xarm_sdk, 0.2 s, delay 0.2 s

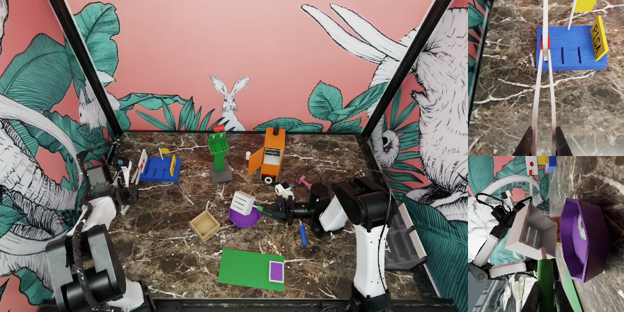R 304 -61 70, 2 100 -7, -5 -7 -100, 16. L 359 407 115, 67 0 -74, -3 -100 -3, 22. Camera -129 65 887, 64 -1 -77, 0 -100 2
right.set_servo_cartesian([304.3, -61.5, 70.0, -94.3, 3.0, -1.1])
right.set_gripper_position(141)
left.set_servo_cartesian([358.7, 407.4, 115.4, -177.8, -42.0, -3.3])
left.set_gripper_position(194)

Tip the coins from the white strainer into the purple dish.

right.set_servo_cartesian([300.5, -61.5, 67.2, -93.7, 3.4, 0.4])
right.set_gripper_position(0)
left.set_servo_cartesian([358.7, 407.3, 115.5, -177.8, -41.9, -3.3])
left.set_gripper_position(79)
